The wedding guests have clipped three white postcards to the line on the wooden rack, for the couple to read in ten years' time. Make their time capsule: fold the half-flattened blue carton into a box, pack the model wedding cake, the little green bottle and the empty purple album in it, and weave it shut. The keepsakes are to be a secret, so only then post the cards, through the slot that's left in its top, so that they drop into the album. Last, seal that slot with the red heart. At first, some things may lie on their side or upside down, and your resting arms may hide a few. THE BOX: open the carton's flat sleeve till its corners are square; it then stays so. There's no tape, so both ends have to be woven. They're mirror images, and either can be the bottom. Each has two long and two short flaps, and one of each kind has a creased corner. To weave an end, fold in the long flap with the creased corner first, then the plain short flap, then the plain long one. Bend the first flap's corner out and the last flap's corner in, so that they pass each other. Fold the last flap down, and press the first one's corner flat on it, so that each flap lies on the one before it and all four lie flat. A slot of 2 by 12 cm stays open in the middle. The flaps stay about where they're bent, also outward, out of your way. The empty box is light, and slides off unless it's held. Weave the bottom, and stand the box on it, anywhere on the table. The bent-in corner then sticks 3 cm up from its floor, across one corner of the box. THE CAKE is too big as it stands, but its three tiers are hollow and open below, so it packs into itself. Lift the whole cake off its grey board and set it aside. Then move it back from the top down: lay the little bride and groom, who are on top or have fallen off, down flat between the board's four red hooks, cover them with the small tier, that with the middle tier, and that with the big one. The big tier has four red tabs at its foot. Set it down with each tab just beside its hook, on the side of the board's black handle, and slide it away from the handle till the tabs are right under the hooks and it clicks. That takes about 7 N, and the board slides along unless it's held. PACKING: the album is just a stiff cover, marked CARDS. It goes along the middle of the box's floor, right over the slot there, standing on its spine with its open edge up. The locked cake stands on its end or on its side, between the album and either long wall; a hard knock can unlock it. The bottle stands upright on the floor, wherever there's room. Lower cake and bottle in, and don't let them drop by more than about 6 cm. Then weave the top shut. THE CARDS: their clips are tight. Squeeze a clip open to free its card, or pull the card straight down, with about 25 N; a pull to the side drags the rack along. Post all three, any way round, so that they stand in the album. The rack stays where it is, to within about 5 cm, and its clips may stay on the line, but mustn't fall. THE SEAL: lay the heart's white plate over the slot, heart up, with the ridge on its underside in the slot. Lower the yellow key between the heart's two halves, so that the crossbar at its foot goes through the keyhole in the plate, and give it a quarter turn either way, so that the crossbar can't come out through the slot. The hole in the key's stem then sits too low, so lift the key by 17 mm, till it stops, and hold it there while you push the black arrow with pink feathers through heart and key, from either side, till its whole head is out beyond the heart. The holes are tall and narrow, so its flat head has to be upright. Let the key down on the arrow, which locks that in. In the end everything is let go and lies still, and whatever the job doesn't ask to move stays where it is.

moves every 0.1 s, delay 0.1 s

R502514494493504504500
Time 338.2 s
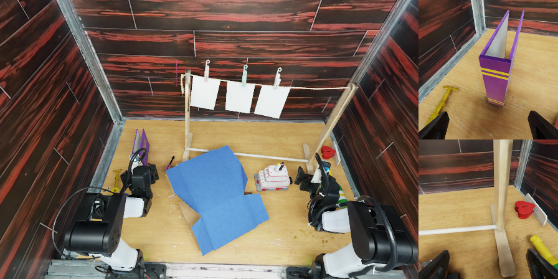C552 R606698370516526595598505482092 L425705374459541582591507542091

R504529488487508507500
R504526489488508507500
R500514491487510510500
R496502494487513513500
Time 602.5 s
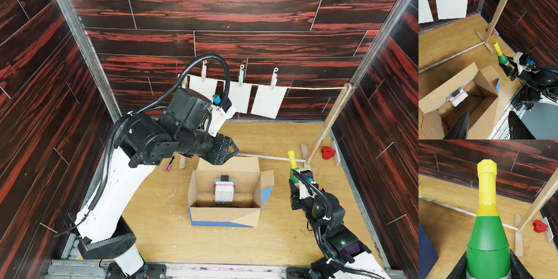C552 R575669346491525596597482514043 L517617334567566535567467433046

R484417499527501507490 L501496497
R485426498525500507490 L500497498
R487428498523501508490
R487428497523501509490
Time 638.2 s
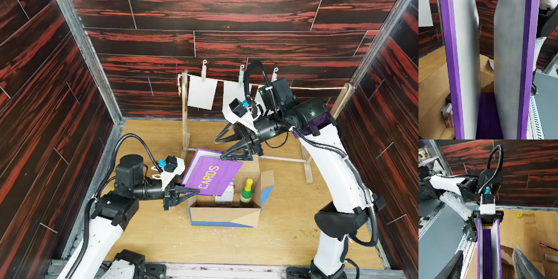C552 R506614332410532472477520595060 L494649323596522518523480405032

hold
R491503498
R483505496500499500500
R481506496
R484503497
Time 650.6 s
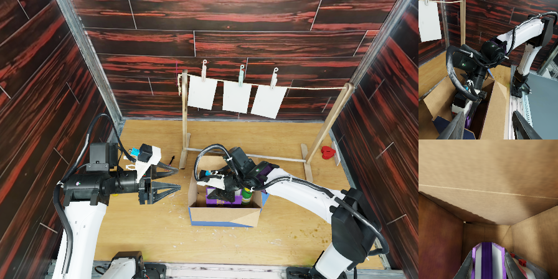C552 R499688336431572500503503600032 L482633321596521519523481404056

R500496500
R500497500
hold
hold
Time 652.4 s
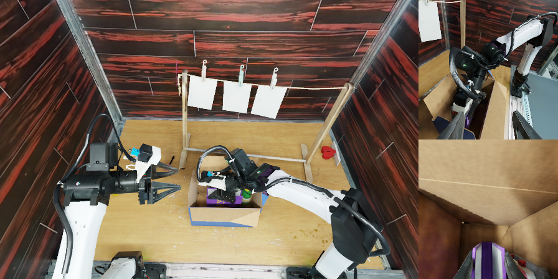C552 R499690337429571501503502600032 L482633321596521519523481404056

R499504499499499500516
R499505499499499500512
R500506498
R501506497
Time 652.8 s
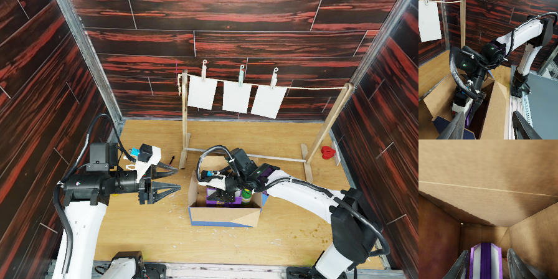C552 R499689337428570501503501600047 L482633321596521519523481404056

R501507497
R501507497
R501506498
R501506498
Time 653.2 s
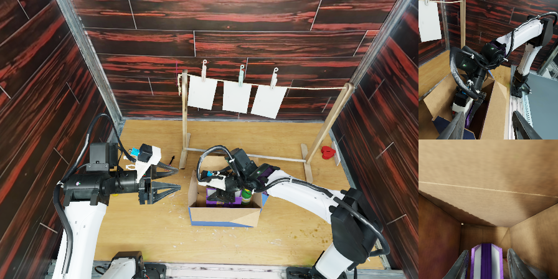C552 R499689337428570501503502600047 L482633321596521519523481404056

R501506499
R501505499
R501504499
R501502499
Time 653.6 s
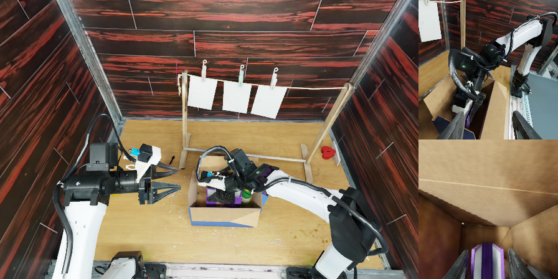C552 R499690337429570500503503600047 L482633321596521519523481404056

R502501499
hold
hold
hold
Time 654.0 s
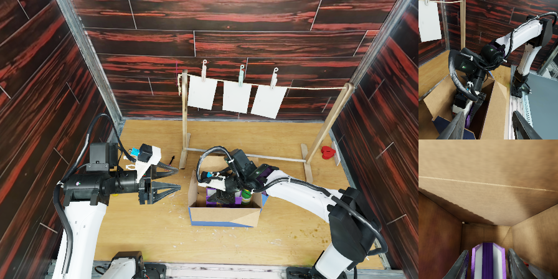C552 R499691336429571499502503600047 L482633321596521519523481404056

hold
hold
R510495496498499498500 L498503510497493503500
R520491492497498496500 L496506520494485506500
R526478493498503498500 L496512519493479508493
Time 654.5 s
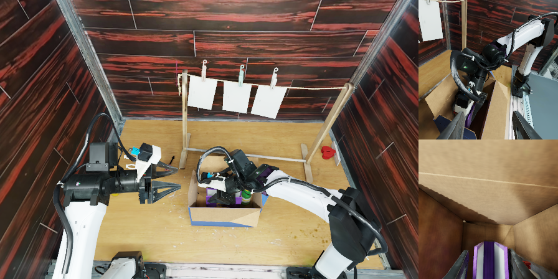C552 R501692335431573496501506600047 L482634323594524522528480406056

R528462498500509501500 L496515514493477509493
R522458501502510503500 L496512511495480508493
R523459496502514503500 L495510513495479508490
R525465492501519501500 L494512515495478508492
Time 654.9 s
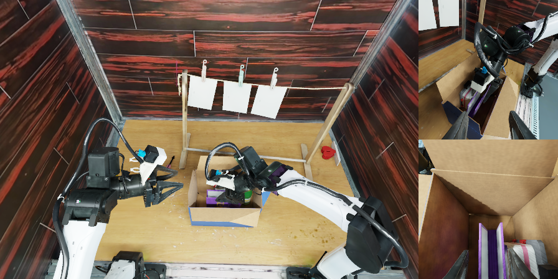C552 R507682333430571501507505600047 L482637324587533536545479413044

R526470491500520499500 L494514515494479507500
R528470487502521500492 L492513515495478507494
R528473482502521500492 L491511515496478507494
R531478476501522500487 L491510514497478507500
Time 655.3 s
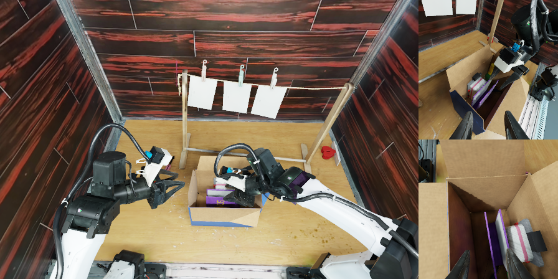C552 R515674328431571514524504597039 L482642325577543546559477423035

R523482486501518500491 L490507513498482505500
R524486487502518500484 L490506513499482505500
R528491485501518499484 L491505512499482505500
R534492477501519499484 L493507510499482506500
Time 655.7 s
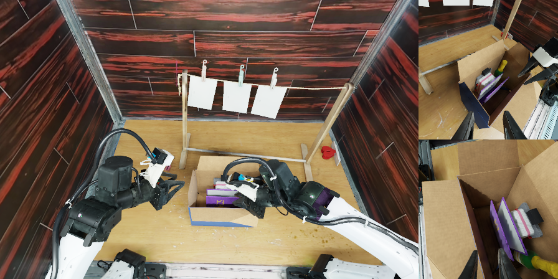C552 R522670320433571523536504593018 L482645326568549554570479432035

R529489483502517500491 L492505510499484505500
R530489485503518501491 L490505511499483505500
R533494485502519500493 L491506510498482505500
R538496481502521499500 L493508508497482506500
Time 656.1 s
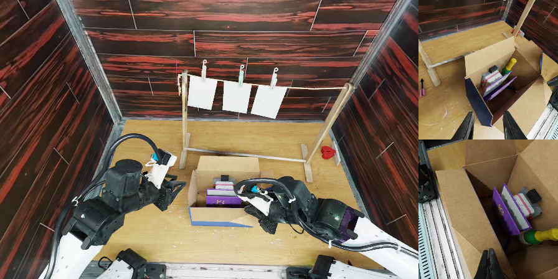C552 R530667311436570531546503589000 L482647327559554560578482440035

R531494489502518500500 L493505508498485505500
R520490488503510503500 L491506510498481506500
R511488487504503505500 L491504509498480506500
R506489489504501505500 L493501507499482505500
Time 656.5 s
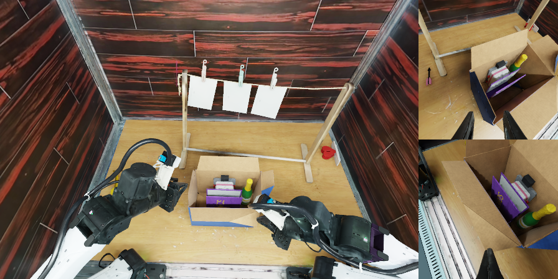C552 R536665303436568535550502586000 L483652327548562562585485450035

R503490495503502504500 L491501509499480505500
R503492503503504504500 L490503509498477506500
R503492505503505503500 L492505508497476508500
R502493506502504503500 L492507508496474509500
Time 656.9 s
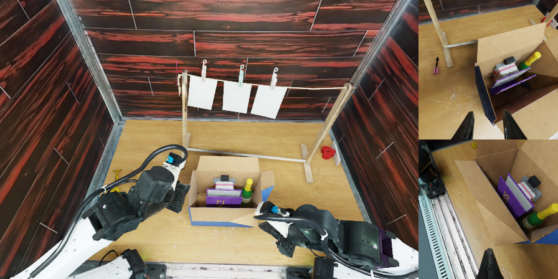C552 R536664300434567534548502588000 L484656328534568564592489462035

R502492506502504503500 L489503507499479507500
R502492506502504503500 L488501507500480506500
R501492505502504503500 L488498505501482505500
R501492505502504503500 L492497506501484505500
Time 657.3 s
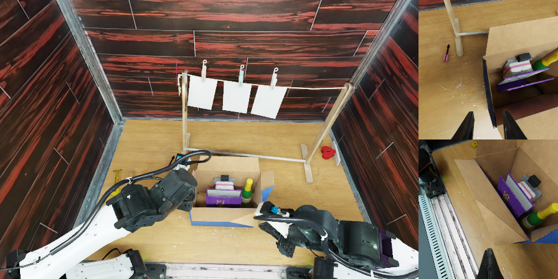C552 R537664300434567535549502587000 L484660329518574564597496478035

R501493505502503503500 L495498506501488505500
R500494504502502503500 L496497505502492504500
R499495502 L499494505502494503500
R498496501 L500493505503496502500
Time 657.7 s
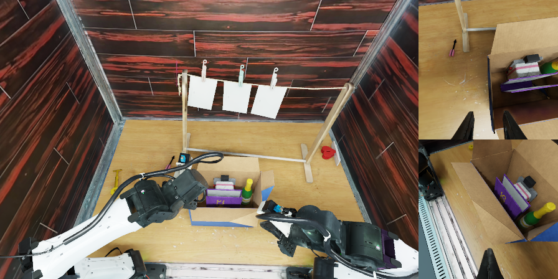C552 R537663301434565537551502586000 L485661330510577563599500485035

R498497501 L499493505503496502500
R498498500 L496493503503497502500
R498499500 L495492503504497501500
L495492503504497501500
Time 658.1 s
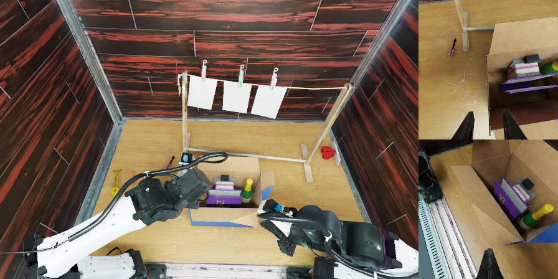C552 R537662302433564538551502586000 L486662330509577563599500485035

L495492504504497501500
L496493503503498501500
L497495502502498501500
L498498501
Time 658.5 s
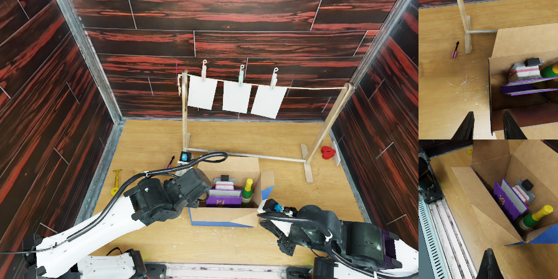C552 R537662302433564538551502586000 L485660331508575566599501487035

hold
hold
hold
hold
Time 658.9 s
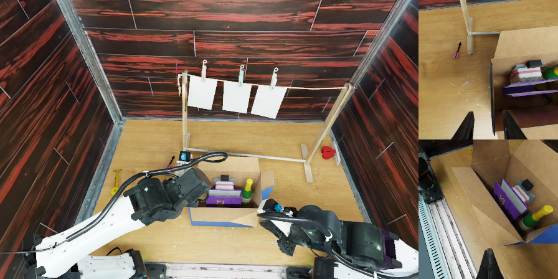C552 R537662302433564538551502586000 L485660331506575566599502488035

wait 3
R495514504 L504506506501500499500
R490527509 L507513511501499498500
R488534510 L509517515501499497500
R486533510 L507524519
R483528509501498502500 L507526522
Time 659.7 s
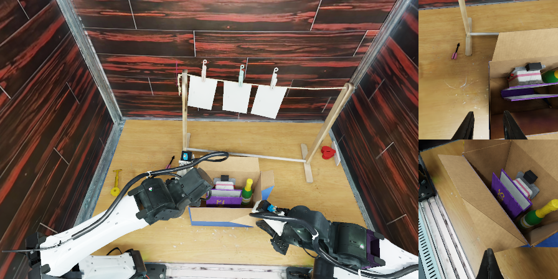C552 R535673305437567539554501584000 L486663334506574567600500491035

R482522509502497503500 L507521518500502499493
R483518510502497503500 L508516513500503499493
R489507505501497503500 L508509508500504499487
R493500500501497503500 L505506504500503499487
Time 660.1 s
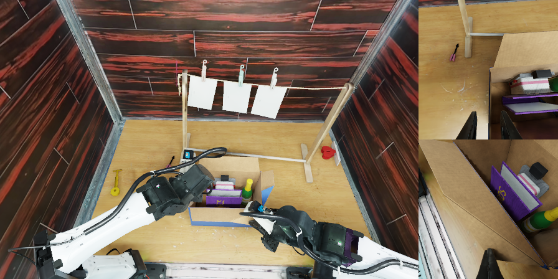C552 R531680308436566539554501584000 L487667339506574567600500491024

R490490488500502504500 L503506502499503499487
R485485479498506504500 L502507501499502500489
R475480476496513505500 L501508501499502500491
R472475484495521506500 L501508500498502501494
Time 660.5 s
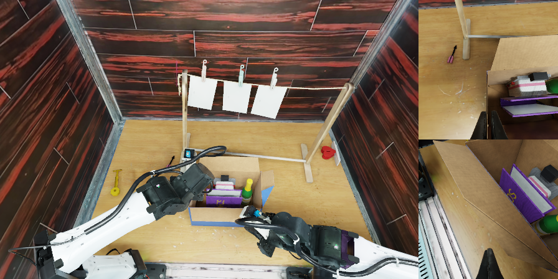C552 R526677301433565537552504585000 L488667339507573568600499491004

R477482494495524505500 L501507500
R478487497495527505500 L503507499
R477487498495529506500 L503507499
R483486500497523506500 L503507499
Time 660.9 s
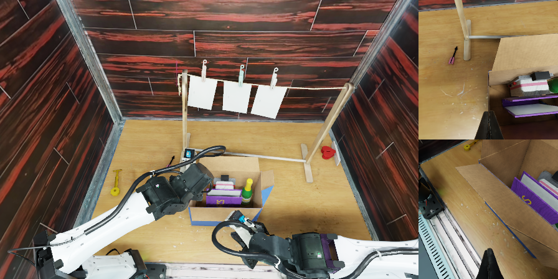C552 R514674297440566545567511574000 L487667340507573568599501490003

R484499512497522506500 L503507499
R486511523496523505500 L503507499
R487510520497518504500 L503507499
R484508523498516505500 L503507499
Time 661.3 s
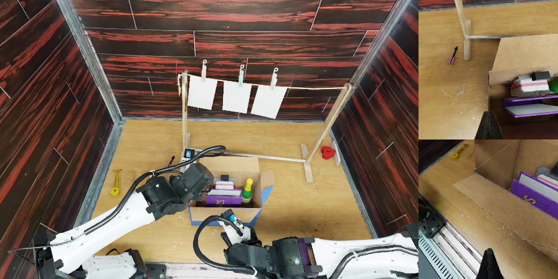C552 R508678300448567553580515559000 L487667340507573568599501490003

R484503526498514507500 L503507499
R487488527499511506500 L503507499
R491476523500507504500 L503507499
R495465519501503503500 L503507499
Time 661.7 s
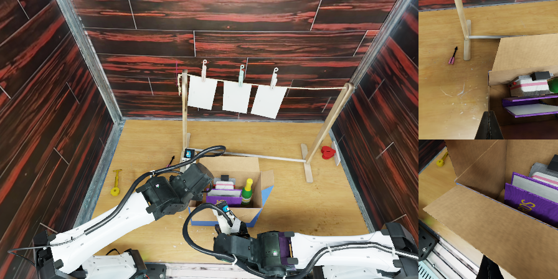C552 R504678307451566558585520549000 L487667340507573568599501490003

R499466519 L503507499
R504476522 L503507499
R507483524500498496500 L502506499
R506490527500498495500 L502506499
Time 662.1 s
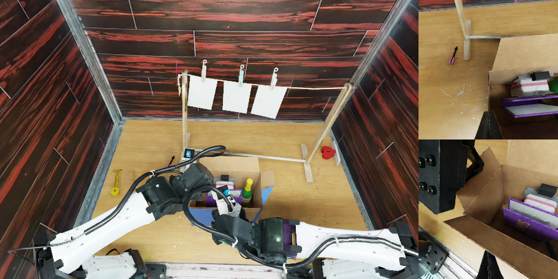C552 R503667315450563560585524546000 L487667340507573568599501490003

R505494529500497495500 L502506499
R504501529501497496500 L502506499
R503507529501497496500 L502506499
R501515525501497497500 L502507499
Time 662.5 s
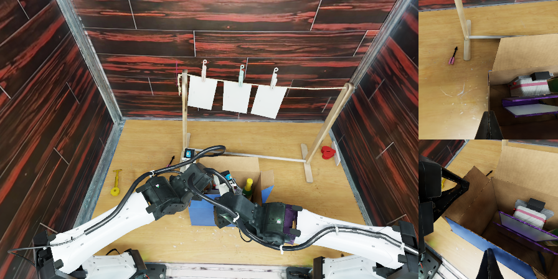C552 R505666324451564559586523546000 L487667340507573568599501490003

R500524522501497497500 L502506499
R499531515501497497500 L502507499
R499532510500497497500 L502506499
R498527505500497497500 L502507499
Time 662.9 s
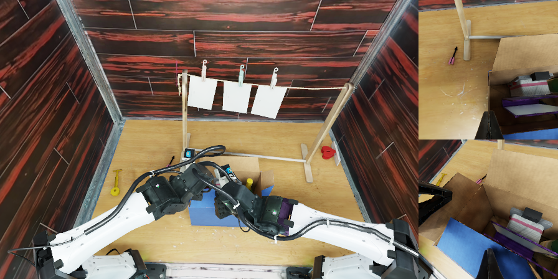C552 R506672331451563560586522546000 L487667340507573568599501490003

R498521502499497497500 L502507499
R498517501499497498500 L502506499
R500511500499498497500 L502507499
R501507499499498496500 L502507499
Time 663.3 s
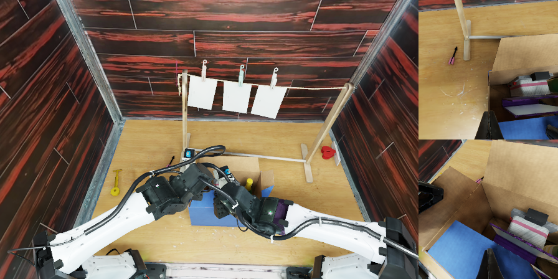C552 R504675332450562560585523547000 L487667340507573568599501490003

R502504498499498496500 L502506499
R502501498499498496500 L502506499
R502498498499498496500 L502506499
R502495499499498496500 L502506499
R501494499499498497500 L502506499
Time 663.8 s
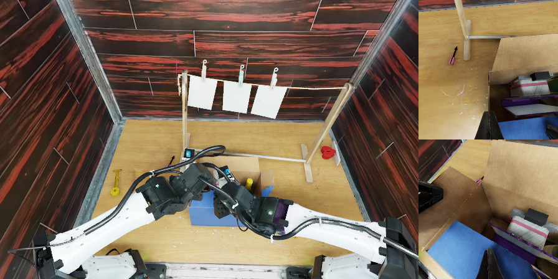C552 R505674332450563560585523547000 L487667340507573568599501490003

R501497499499498497500 L502507499
R502500499499499497500 L502506499
R502501499499499497500 L502506499
R501500499499499497500 L502507499
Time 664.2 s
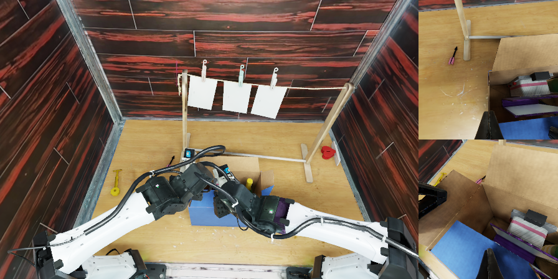C552 R505673331451563559585522547000 L487667340507573568599501490003

R501500500499499497500 L502506499
L502506499
L502506499
R501502499 L502507499
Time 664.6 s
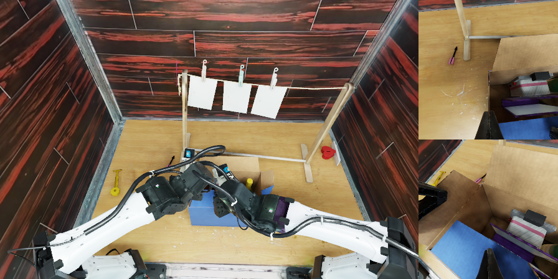C552 R505673331452565559586521547000 L487667340507573568599500490003

L502506499
L502506499
L502507499
L502507499
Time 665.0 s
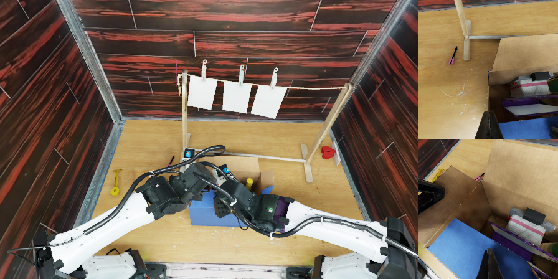C552 R505673331452565558586520548000 L487667340507573568599500490003

L502507499
L502507499
L502507499498501499514
L502507499498501499512
L502505499499500500508
L501497500
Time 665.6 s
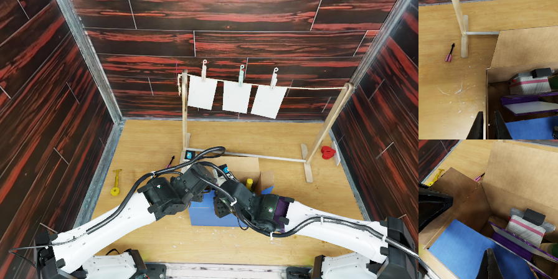C552 R505673331452565558586520548000 L488670339508575565599500488014

L500494501
L499493501
L498489498502499499509
L497486494502499499509
L496476485502499500506
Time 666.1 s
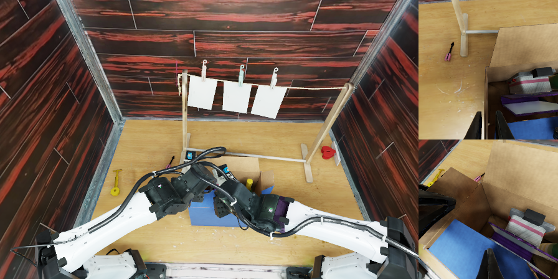C552 R505673331452565558586520548000 L488670339508575565599499489023

L493468476
L484464477503499500500
L473466481503498501500
R488490503502494495500 L459467486505499502500
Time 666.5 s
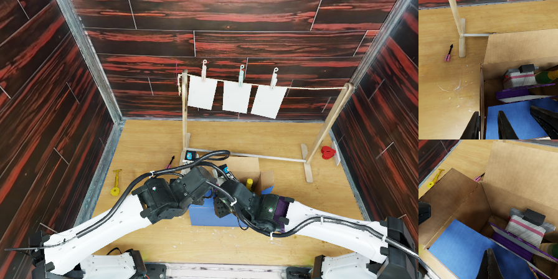C552 R505673331452565558586520548000 L488660333511573567599497487023

R476480505503488490500 L452465489506500503500
R471476505504485486500 L450465491506501504500
R477483502503484484500 L453466492506503504500
R485492499502485481500 L460471492505505505500
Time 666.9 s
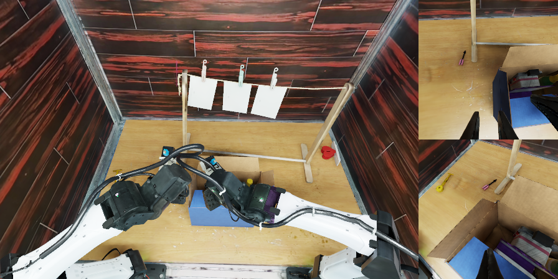C552 R494663335449565557581513557000 L474648331511567573599495490023

R487496498501485480500 L464475491504507506500
R486496498501485480500 L467474490504508505500
R487495498501486480500 L469473490504509505500
R488497498501486480500 L471473489504510504500
